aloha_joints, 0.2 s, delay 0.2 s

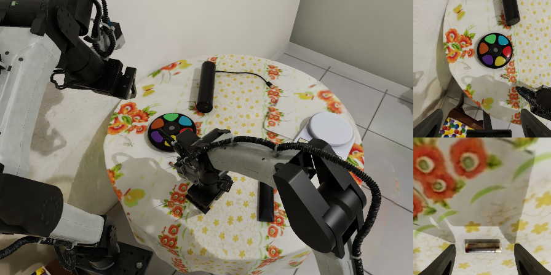R joints 59 121 87 -56 0 -7, 206 66 19, 0 0 -100, 91 -41 0, 68. L joints 12 77 97 -84 5 10, 273 311 304, 45 0 -89, 0 -100 0, 94. Camera -113 -15 712, 60 17 -78, 27 -96 0
[0.204, 1.343, 1.698, -1.469, 0.094, 0.183, 1.00, 1.023, 2.117, 1.527, -0.979, 0.003, -0.123, 0.73]

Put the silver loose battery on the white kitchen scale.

[0.204, 1.343, 1.698, -1.469, 0.094, 0.183, 1.00, 1.025, 2.122, 1.498, -0.946, 0.000, -0.122, 0.72]
